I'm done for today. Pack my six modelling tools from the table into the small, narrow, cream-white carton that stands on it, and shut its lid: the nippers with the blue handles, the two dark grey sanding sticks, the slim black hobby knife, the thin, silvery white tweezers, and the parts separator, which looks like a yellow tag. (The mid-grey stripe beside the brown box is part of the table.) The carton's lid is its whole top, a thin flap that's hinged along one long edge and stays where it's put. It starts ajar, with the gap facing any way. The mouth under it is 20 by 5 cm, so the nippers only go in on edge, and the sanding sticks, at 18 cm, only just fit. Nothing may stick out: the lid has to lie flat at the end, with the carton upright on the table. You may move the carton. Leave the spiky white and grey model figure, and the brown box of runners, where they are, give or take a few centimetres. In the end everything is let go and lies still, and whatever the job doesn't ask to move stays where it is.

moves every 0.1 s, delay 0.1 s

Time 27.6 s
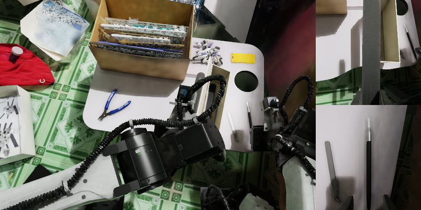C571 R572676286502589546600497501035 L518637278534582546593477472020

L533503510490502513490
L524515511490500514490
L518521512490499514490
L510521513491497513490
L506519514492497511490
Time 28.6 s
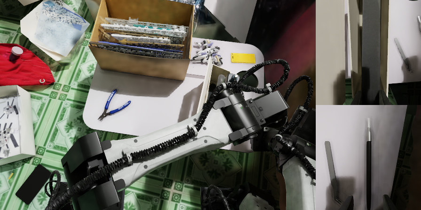C571 R572676286502589546600497501035 L537652288509594533597499475020

L495488500
L495489500
L496489500
L496490500
L497493500
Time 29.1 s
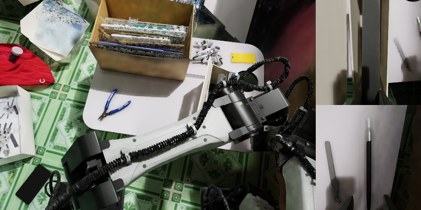C571 R572676286502589546600497501035 L537651288509594533597499476020

L497496499
L498497499
L500497500
L501497500
L501497501
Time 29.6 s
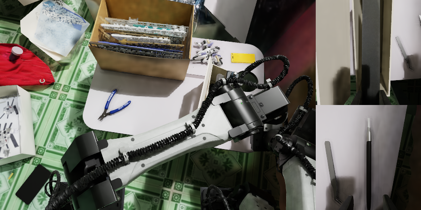C571 R572676286502589546600497501035 L536650288508595531597499476020

L501497501
L501497501
L501497500
L501497501
L501498501
L501498500
L501498500
L501498501
L501498500
L501498500
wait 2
R502502503502500499500 L499501497497501501490
R504504506504500498500 L497505494493502503490
R504512505504500498500 L498509495487503504490
R504518504503500498500 L497515497483503506490
R503519504 L497523500478502509490
R503517505 L496534499475502512490
R504512506503500498500 L495537497473502514490
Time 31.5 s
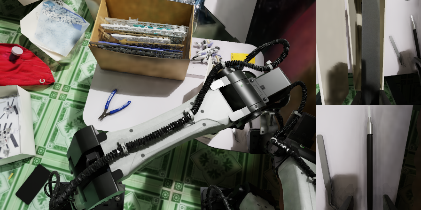C571 R572682284502589545600498500035 L538647290512597520597494475020

R504510506503500499500 L494534495472502513490
R503508504502500499500 L494530497477501512490
R501507501500500500500 L493529499481501511490
R500505501 L494529501487501509490
R499505500 L497530504492501507490
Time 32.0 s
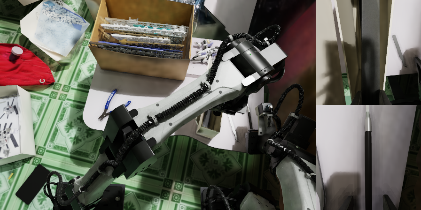C571 R572685285503589545600497500035 L540652296506600502597495477020

R499505500 L496528501494500507490
R499505500 L496527499494500507490
R499505500 L496524498494500507490
R499505500 L496523498494500506490
R499505499 L495523498494500506490
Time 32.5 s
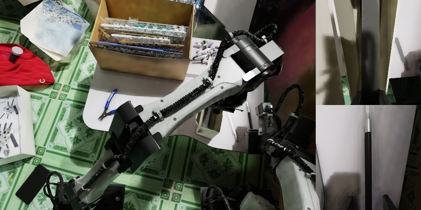C571 R572685285502589546600497500035 L540654297504600500597496477020

R499505498 L495523497495500506490
R499505498 L496523497495500506490
R499505497 L496523497495500506490
R499505497 L496521497495500506490
R499505496 L496515497496500504490
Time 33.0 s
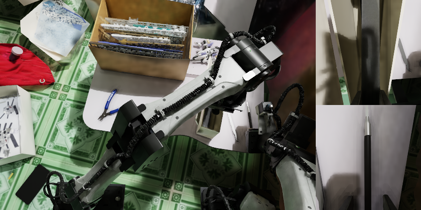C571 R572685286502588547600497500035 L539658298501600497597498477020

R499505496 L497506497497500502490
R499505496 L497500496
R499505496 L497499496
R499505496 L497499497
R499505496 L498498498
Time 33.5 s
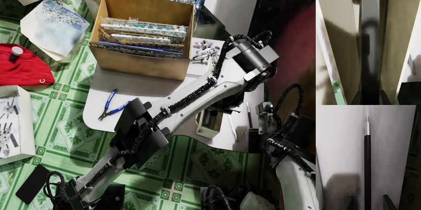C571 R572685286502588547600497500035 L539660297500600495597499477020

R499505496 L499497499
R499505496 L499497499
R499505496 L499497500
R499505496 L500497500
R499505496 L500497500
